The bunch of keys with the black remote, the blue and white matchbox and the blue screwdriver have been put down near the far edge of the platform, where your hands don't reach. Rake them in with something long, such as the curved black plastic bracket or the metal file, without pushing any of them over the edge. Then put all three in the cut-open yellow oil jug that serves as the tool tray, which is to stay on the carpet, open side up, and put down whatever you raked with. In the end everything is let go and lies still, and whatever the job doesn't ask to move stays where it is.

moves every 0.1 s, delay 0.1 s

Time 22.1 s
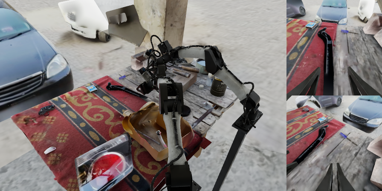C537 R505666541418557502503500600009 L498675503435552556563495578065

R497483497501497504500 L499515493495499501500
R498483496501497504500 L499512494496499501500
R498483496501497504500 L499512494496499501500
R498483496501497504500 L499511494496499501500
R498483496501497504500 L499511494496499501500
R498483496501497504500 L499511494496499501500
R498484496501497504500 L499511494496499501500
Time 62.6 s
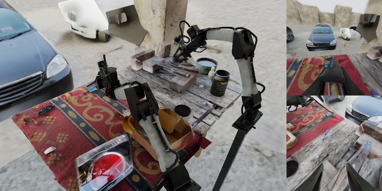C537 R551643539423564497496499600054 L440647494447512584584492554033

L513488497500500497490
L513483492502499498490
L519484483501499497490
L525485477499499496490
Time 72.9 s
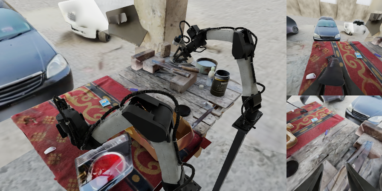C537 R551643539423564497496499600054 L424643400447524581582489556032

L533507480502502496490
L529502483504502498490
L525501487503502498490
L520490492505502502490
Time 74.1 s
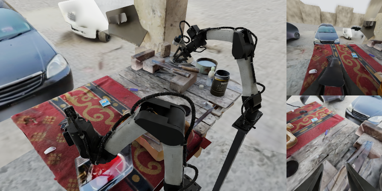C537 R551643539423564497496499600054 L432639392446512583583490555032

L499499498500499501490
L499499498
L499499498
hold
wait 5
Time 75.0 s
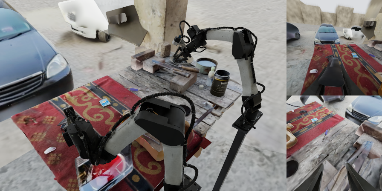C537 R551643539423564497496499600054 L432639391446512583583490556032

hold
hold
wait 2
L497500508500497500508
L493500516501494499500
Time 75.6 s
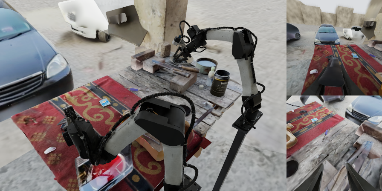C537 R551643539423564497496499600054 L431639391445511583582491556033

L491501529501493499500
L491501541501495499500
L491501539501495499500
L491502537501495498500
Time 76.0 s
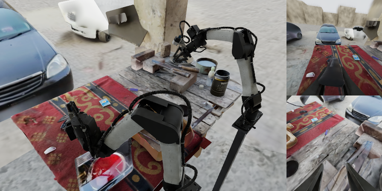C537 R551643539423564497496499600054 L430640402443512581581490558033

L491505537500495497500
L492508541499496496500
L494508529499496496500
L495508529499496496500
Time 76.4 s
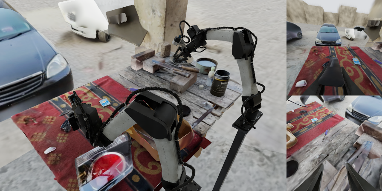C537 R551643539423564497496499600054 L429641415442512580580490559033

L494510532499496495500
L493510541499497495500
L497512548498498495500
L497514547498498495500
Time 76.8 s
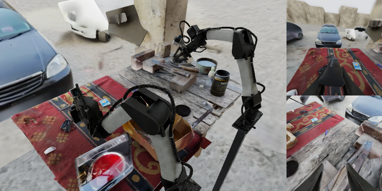C537 R551643539423564497496499600054 L427641426441512580579490560033

L496514544497497495500
L495515543497497495500
L496515543497497495500
L496515544497497495500
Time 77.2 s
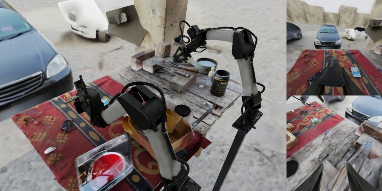C537 R551643539423564497496499600054 L425642441441512580579490561033

L497515545497498495500
L498514545497498496500
L498514545498498496500
L499516541499499499500
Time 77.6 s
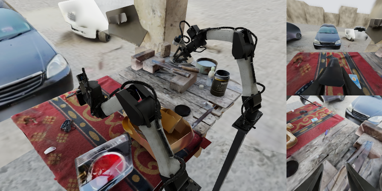C537 R551643539423564497496499600054 L424642456440511580579491561033

L500519537501500501500
L506529516497503499500
L511533498493505496500
L515535487490506493500
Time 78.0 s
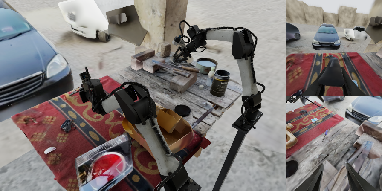C537 R551643539423564497496499600054 L424648463442513580580491560033

L520541483488507491500
L519538482487506490500
L520544482485506488500
L521551483483506487500
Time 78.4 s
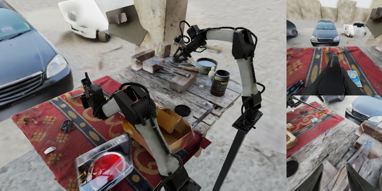C537 R551643539423564497496499600054 L426656459445520581582491557033

L522560482481506484500
L521554485483505485500
L520559486483505485500
L519565487482506484500
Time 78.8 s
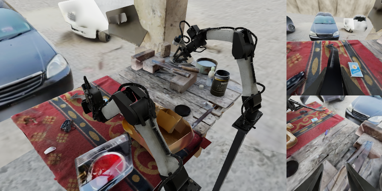C537 R551643539423564497496499600054 L428664456448530580582491556033

L518564488483506485500
L519570487481506483500
L521574487480506483500
L521571488481506483500
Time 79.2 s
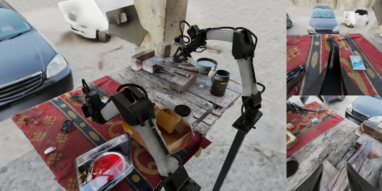C537 R551643539423564497496499600054 L429674454452542577583491556031

L519561490483506485500
L516548493486505488500
L514539495488505490500
L500500500500500500500
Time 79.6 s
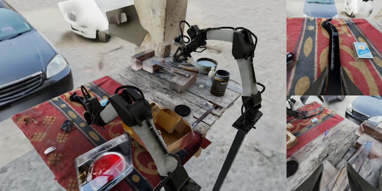C537 R551643539423564497496499600054 L431685452458554573583490555030

L500500500500500500500
hold
L502502499
L502503498
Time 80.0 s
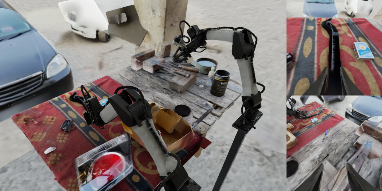C537 R551643539423564497496499600054 L431684453458553574583490554030

L502503498
L499491497499503500500
L495470495500508502500
L494459494500510503500
L497460496500509502500
L504467500500508501500
L510479503499507500500
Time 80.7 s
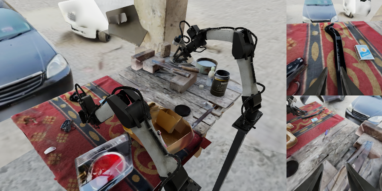C537 R551643539423564497496499600054 L426677450459550576586493551030

L512490502498505498500
L512492502498504498500
L510491502499504498500
L509490502499504498500
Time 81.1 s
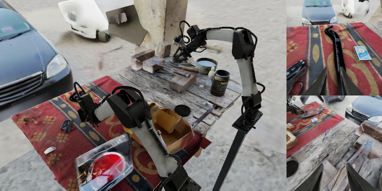C537 R551643539423564497496499600054 L426677450460551576586493550030

L509490502499504498500
L510490502499504499500
L509490503499504499500
L509489503499504499500
L509489502499503499500
L509489502499503499500
L509489502499503499500
R494509500499502500500 L512492498497511497514
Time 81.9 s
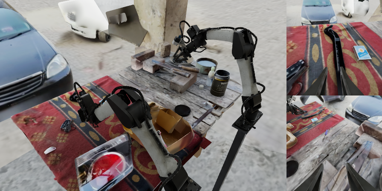C537 R551643539423564497496499600054 L426677450461551576587493549030

R489518500499505499500 L515494494495518495500
R475523497499507499500 L504491488497523496496
R464525496500508499500 L489490480499524497495
R463517499503509501500 L486496478499522497500
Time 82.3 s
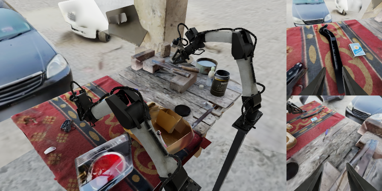C537 R548647536423564497498502600054 L426673449472552580592493537037

R461515502504509502500 L488510478498522495522
R461516505504511502500 L496529479495522491520
R459513507504511502500 L499537480495522489511
R458517503503510501500 L498535484496518490515
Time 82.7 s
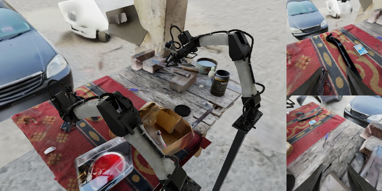C537 R535650532422563501502500600054 L413665442481548585597499522057

R459520501502510501500 L492529486498513493515
R459519502503510501500 L489526489499509494508
R458515503504511502500 L497530494498507493500
R457513503504511503500 L506536498497506491500
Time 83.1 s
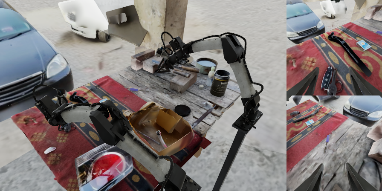C537 R522660526425566504507503600054 L403665438487547587599503513072

R456510504505511503500 L513541500497506489500
R456510504505510503494 L513539503497505491500
R456510504505510503494 L510534504498503493500
R457511503504510503500 L509529506498502495500
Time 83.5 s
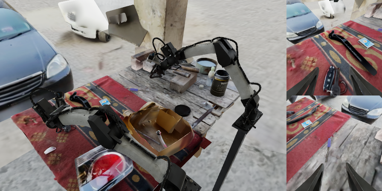C537 R512666523425566507511502599051 L403670438489548587599502511072

R460515501503510502500 L503528502498501496500
R461518499503510500500 L499530499498499497500
R464520497502510499500 L496532497498498497500
R475513501502509499500 L498530498498499497500
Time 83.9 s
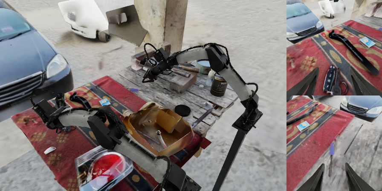C537 R498673518426567510515502599049 L402671439488547587599504512072

R479514502502507500500 L501530499498499496500
R481514504502506500500 L503531498498500495500
R479514505503505501500 L503529498498500494500
R484514504503505500500 L505531498497500494500
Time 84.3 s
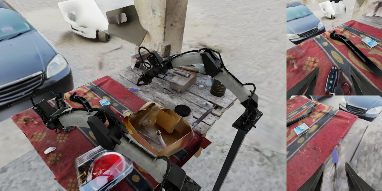C537 R492676517426566512517502599049 L401670439487547588599506512072

R486512504503504501500 L505531498497500493500
R487508507504504503500 L505530498497500493500
R487506510504505504500 L505530498497500493500
R489503511504505504500 L505529498497500494500
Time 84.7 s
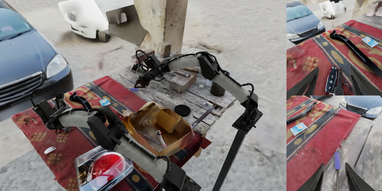C537 R489681515426567512517502598049 L401671439487547587599505512072

R490501512504504505500 L505528498497500494500
R491500512504502505500 L505527498497500494500
R491498512504502505500 L505527498497500494500
R491495509504502505500 L505527498497500494500
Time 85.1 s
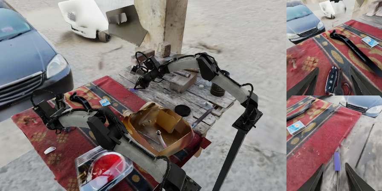C537 R488683516426567512518502598049 L401671439487547587599505512072

R491492506504502505500 L505527498497500494500
R491490505504502505500 L505527498497500494500
R492490506504502505500 L504525498498500494500
R492490506504502505500 L504519498498500495500
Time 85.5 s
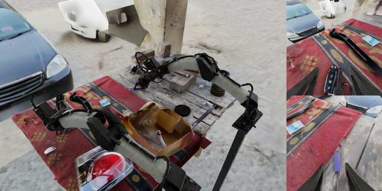C537 R488683516426567512518502598049 L402676439488548587599503512072

R492490506504502505500 L503509499499500497500
R492490506504502505500 L502502499
R492490506504502505500 L502501499
R493492506503502504500 L502501499
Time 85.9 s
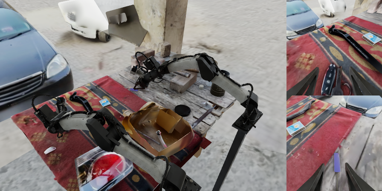C537 R487682516425565513518501598049 L402678439489549587599502512072

R495494505502502502500 L502501499
R497497504 L502501499
R498498503 L502501499
R499502502 L502501499
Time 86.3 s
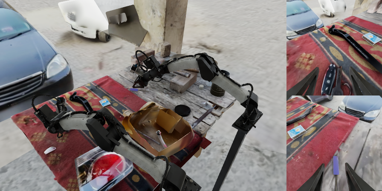C537 R486680517423563514518500598049 L402678439489549587599502512072

R500504502 L502501499
R500503502 L502501499
R500504502 L502501499
R500504502 L502501499
R500503502 L502501499
R500504502 L502501499
R500503502 L502501499
R500503502 L502501499
R501508503501499501495 L502501499
R503513505501497502495 L502500499
R503521505501496501495 L504508503500501500500
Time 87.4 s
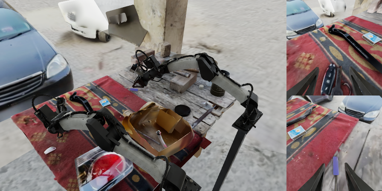C537 R485679518422561515518499598045 L402679439489549586599501512072

R505529503500496500500 L505515507501503501500
R506534504499496499500 L503523507502502502500
R509542504499497498500 L500527507502502503500
R511544505498497496500 L500533505502501502500
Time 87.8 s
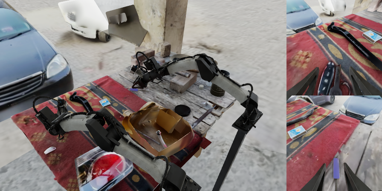C537 R485682517421560513516499599042 L403682438490550586599500512072

R512542504498498496500 L501534504501501501500
R509533503499498496495 L501525504
R507525501499498497495 L500518504
R505514502499500498500 L500512504
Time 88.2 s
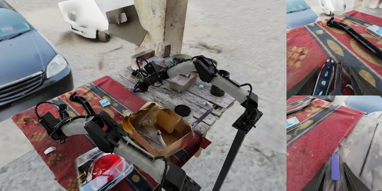C537 R486690518422562512515499599038 L403688438490549587599501512072

R505507503500501498500 L500506504
R505507503499501498494 L500506503501501501494
R505507503500501498494 L500506503501501501494
R505507503500501498488 L500506503500501501488
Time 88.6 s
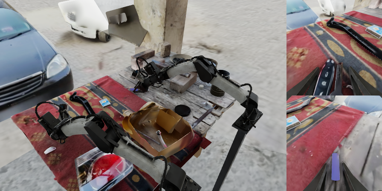C537 R486691518422562512515499599032 L403688438490549587599501511067

R505507503500501498488 L501506504500501501488
R505507503500501498488 L501506504501501500488
R505507503500501498488 L500506504501501500488
R504507502499501498490 L500506504500501501488
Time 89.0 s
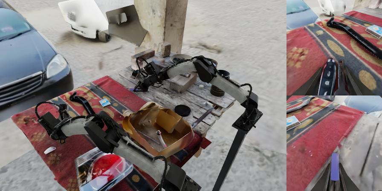C537 R486691518422562513515499599018 L403688438490549587599501511053

R504507501499500498491 L501506504500501501494
R504507501499500498494 L500506504501501501494
R504507501499500498494 L500506504501501500494
R503487498500501499504 L500488504500499502504
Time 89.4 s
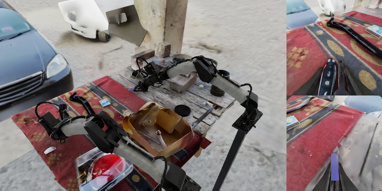C537 R486691518422562513516498599016 L403688438490549587599501511053

R503468495501502501500 L500470505500498503500
R505460492 L504461503500498502500
R507451490500502500500 L508453502
R505441488 L511443502
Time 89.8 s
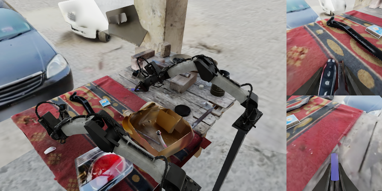C537 R488690517424563514516498599016 L404688437489550586599499513053

R504433485 L511433504502500504500
R504436483 L510431506502500505500
R505444483500500501500 L510436506502500504500
R504455487500500501500 L509447505502500504500
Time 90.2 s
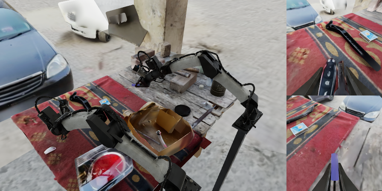C537 R489677514423562514516498599016 L407677436489552585599498514053

R504464491 L507458504502501503500
R503477494 L503471504502501503500
R502482495 L501478504503501503500
R500484496500500502500 L499480505503501504500
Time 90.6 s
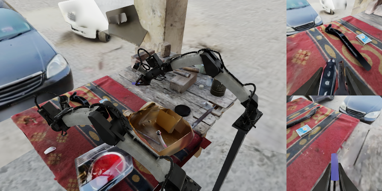C537 R490675513424563513516499599016 L409674436490552585599497514053

R499487496 L498482505503501505500
R498487497 L497484505503501505500
R497488497500500502500 L497486505504502505500
R496491497 L496489505504502505500
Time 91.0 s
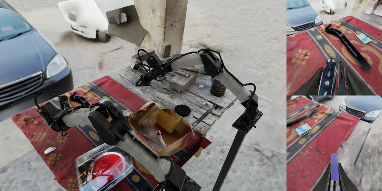C537 R490676513425564513516499599016 L409674436490553584599497514053

R496493498 L496491505504502505500
R496493498 L497491507504502504500
R496493498 L497491507504502504500
R496493498 L497491507504502504500
R496493498 L497491507504502504500
R496493498 L497491507504502505500
R496493498 L497491506503502504500
R496493498 L498493505503502504500
R496494498 L498494504502502503500
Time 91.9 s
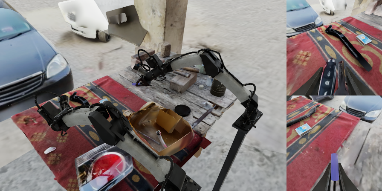C537 R490676513424564513516499599016 L408674436489552585599498513053

R497494498 L498494504502502503500
R497495498 L498494504502502503500
R498496499 L499494504502502503500
R498496499 L498494504502502503500
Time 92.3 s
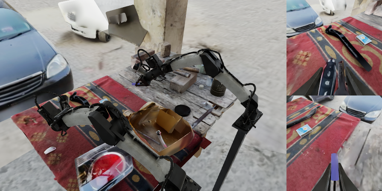C537 R490676512424563513516499599016 L408674436489551585599498513053

R499496500 L498494504502501503500
R499496500 L498495504502501503500
R499496500 L498494504502501503500
R499496500 L498495504502501502500
R499496500 L499495503502501502500
R499496500 L499495503502501502500
R499496500 L499495503502501502500
R499496500 L499495504502502502500
R499496500 L499495504502502502500
R499496500 L499496503
R499496500 L498496503
